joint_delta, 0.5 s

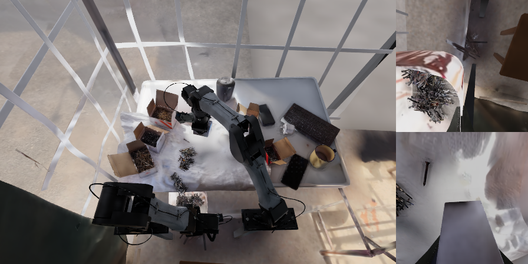R joints 34 137 123 -75 3 -43, 394 3 64, 4 -3 -100, 97 -23 4, 44. L joints -95 90 28 -23 -11 -10, 11 41 -36, 18 -10 -98, -98 -10 -17, 3. Camera -105 26 906, 50 -1 -87, -3 -100 -1

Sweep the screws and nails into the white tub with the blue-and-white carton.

R519565617472511418499 L501506506500500504497
